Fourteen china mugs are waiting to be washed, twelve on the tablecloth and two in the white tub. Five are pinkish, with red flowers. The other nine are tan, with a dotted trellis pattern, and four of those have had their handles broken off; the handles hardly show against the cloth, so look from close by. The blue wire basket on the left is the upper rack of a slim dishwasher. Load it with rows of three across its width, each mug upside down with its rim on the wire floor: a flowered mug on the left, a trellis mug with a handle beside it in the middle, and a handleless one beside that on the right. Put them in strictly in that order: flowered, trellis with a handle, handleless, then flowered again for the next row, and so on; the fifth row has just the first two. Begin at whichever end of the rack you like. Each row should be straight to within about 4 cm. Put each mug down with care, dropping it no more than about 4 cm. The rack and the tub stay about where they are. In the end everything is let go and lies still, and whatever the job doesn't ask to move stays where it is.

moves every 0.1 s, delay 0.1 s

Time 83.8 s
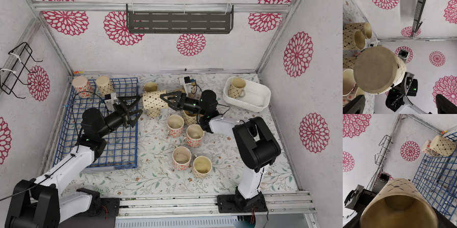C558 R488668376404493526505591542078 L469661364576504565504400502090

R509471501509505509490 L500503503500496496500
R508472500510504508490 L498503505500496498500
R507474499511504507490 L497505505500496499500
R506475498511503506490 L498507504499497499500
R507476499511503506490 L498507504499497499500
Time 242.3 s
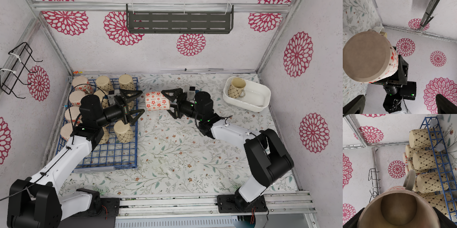C558 R490672378417515554510599487081 L471657365583514554501403524090

R502461498513501508490 L498510503495497500500
R502463497512501507490 L498510503496497501500
R502464497512500507490 L498511502496497501500
R502465497512500507490 L499510502496498501500
R502467497511500506490 L499509501496498501500
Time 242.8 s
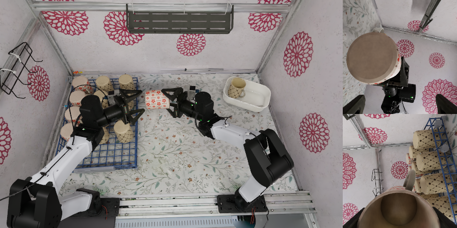C558 R490670378417511555506599489081 L471658365582514555500403525090

R502471497509500505490 L500506501
R501479497507500504490 L500505501
R501489499504500502490 L500504500
L500503500
R499505501
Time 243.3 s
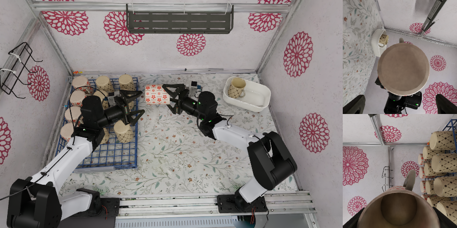C558 R491660377417501556500600499081 L471659366581516556500404527090

R499506501
R500506501
R500506501
R499506501 L506498503
R500506501 L512497506501499500500
R500506501 L519496509
R500505501 L522493513
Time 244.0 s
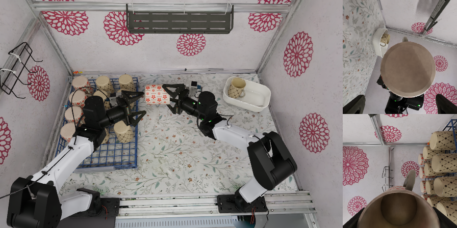C558 R491661377417501556500600499081 L473661365581518555501404530090

R500505501 L520490520504499498500
R499503500 L519489525505499498500
R499502500 L514492527505499498500
L510494528504499499500
L505496523503499499500
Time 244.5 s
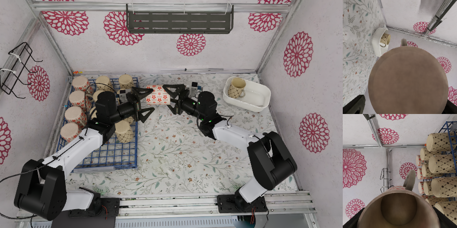C558 R491662378418503557502600497081 L481663372582518555501405530091

R498498499 L502496519
R498498499 L500495513
R499498500 L500493509
R499498500 L499493507
R499498500 L499493507
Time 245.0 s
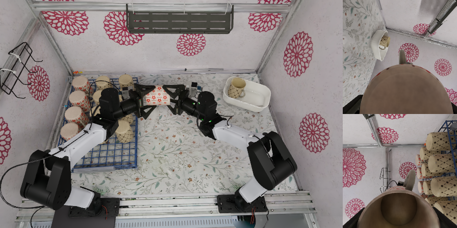C558 R491662378418503557502600497081 L482664376582518555501405530091

L499493507502499499460
L499493507502499499460
R500498500 L499497505501499500460
R500498500 L499497504501499499460
R514500498501499497514 L486495497500499503460
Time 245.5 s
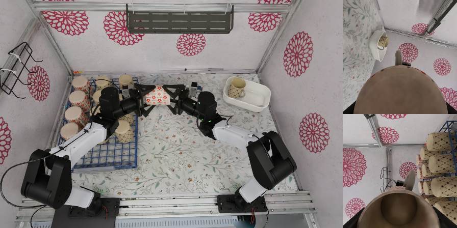C558 R491662378418503557502600498081 L483663376582517555501404528081

R529503497502498493512 L472493492499498508490
R533505496503498492511 L467493489499497509490
R545508499503500488500 L460489484500497513490
R548511500502500486500 L459488479501498515490
R547527498498498482500 L460482474503500516490
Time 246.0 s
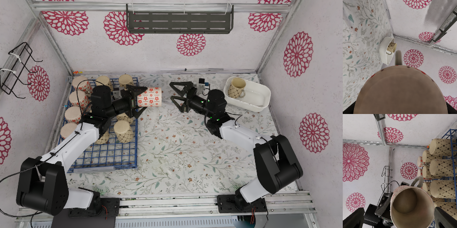C558 R500657378417499555504600509091 L472666375577530557508407537081

R534540497492497483500 L472475477507502512490
R531549501490496480500 L475475474507503513490
R533550505490496478500 L475479472506504515490
R533546507491496478500 L474482472505503516490
R538541511493497477500 L469482472505502518490
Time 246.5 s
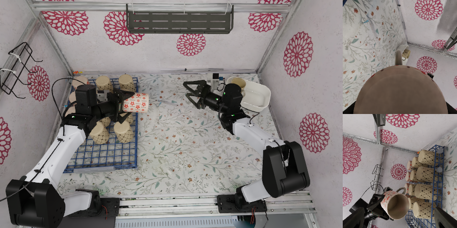C558 R515659381417508555521596518091 L458665369568546558523412542081

R538544511492496477500 L468485471505502519490
R535549509490496478500 L470487472504502519490
R537553509489496478500 L468491472503501519490
R537553506489496478500 L467494471503501520490
R535549504489496480500 L469494473503501519490
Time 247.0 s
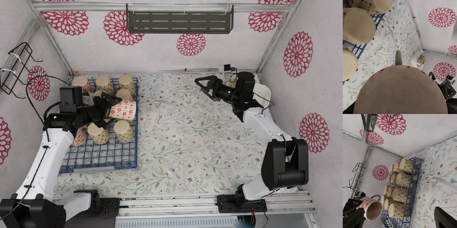C558 R529663390420522556543586528091 L445665361555561557540421546081

R537548503489496479500 L468495473503502520490
R538547503489496479500 L467496473503502521490
R536546501488496481500 L469496476503502519490
R538547499488496481500 L468499475502501520490
R539548498488496480500 L467501476502502521490
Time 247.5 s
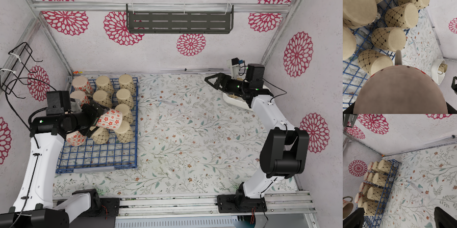C558 R543668398426537557562571535091 L431669353537575555556434551081

R537546498488497482500 L469501478503502520490
R540546498488498481500 L467504478502501521490
R541547497488498480500 L466508477501501521490
R538545496488498482500 L469512478500501520490
R539545496488498482500 L467517477498501520490
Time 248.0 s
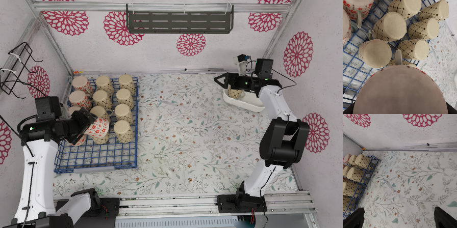C558 R557673406435548558575551541091 L417672346517582555568450554081

R540545495488498482500 L467519478498501521490
R538544495487498483500 L467517480499501520490
R539544494487498483500 L467519481499501521490
R539544494487498483500 L465518484501501521490
R538544493487499483500 L466518487501501521490
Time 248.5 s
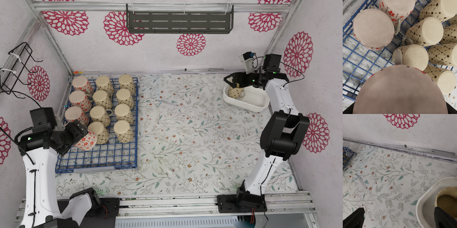C558 R572678413446558562584529546091 L405681337498588548574469559081

R537544492487499484500 L467522490502501520490
R536544491487499485500 L470524494503501520490
R537544492487499485500 L471528495503501519490
R528541488486499489500 L476517499504501516490
R523540485485500492500 L477514502505501515490
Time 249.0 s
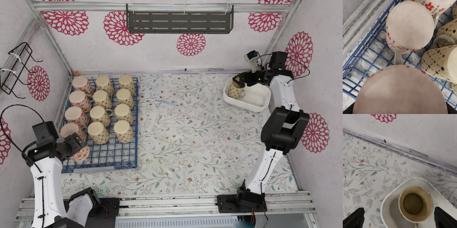C558 R586682420459564565587506548091 L395695331482589543578486562081

R517538482484500495500 L479512504506501514490
R515536483484500496500 L481514503506501513490
R512536482484501498500 L483512502505501511490
R511537481483501499500 L484507504505501511490
R510537479483502500500 L486502506506501510490
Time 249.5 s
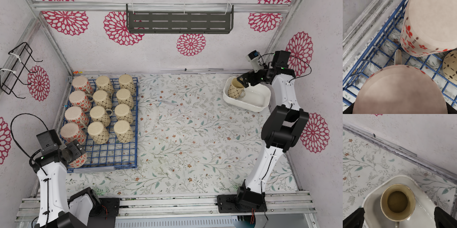C558 R591684422466566567587495550091 L390705329474587541578493562081

R509536480483502501500 L488500506506501510490
R506535478483502502500 L490500505505501508490
R504534478483502503500 L491501505505501507490
R503534478483502503500 L493503503504500506490
R503534478483502504500 L494506502503500505490
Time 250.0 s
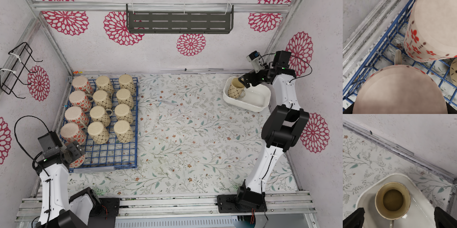C558 R593685423468567567586492550091 L388707330470585544579496561081

R502534478483502504500 L495507500502500504490
R501532478483502504500 L497506498501500503490
R499525480485501504500 L499506497
R496517482488501503500 L500506496
R495509486492500503500 L500506496
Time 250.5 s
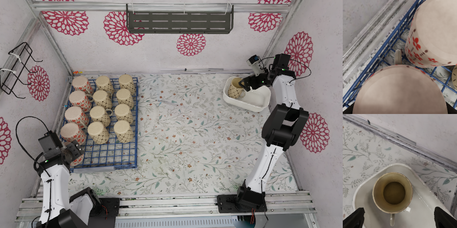C558 R595691420468572561587497549091 L386707331467582546579497562081

R495504490494500502500 L500506496
R496502492496500502500 L500506496
R497500495 L500506497
R499498498 L500506497
R499497500 L500506496
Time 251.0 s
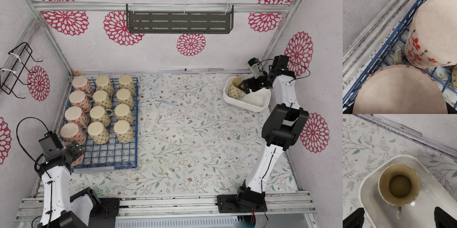C558 R594694417467576556587502549091 L386707331466581548579497561081

R499496501 L501506496
R500496501 L502505495
R500496501 L503505495
R500496501 L503505495
R500496501 L503505495497500499490
R500496501 L503505495
R500496501 L503505495
R499496501 L503505495
R499497501 L502505495
R500497501 L502505495
R500497501 L503505495
R500497501 L502505495
R500497501 L502505495
R500497501 L503505495
R500498501 L503505496
R500498500 L502505495
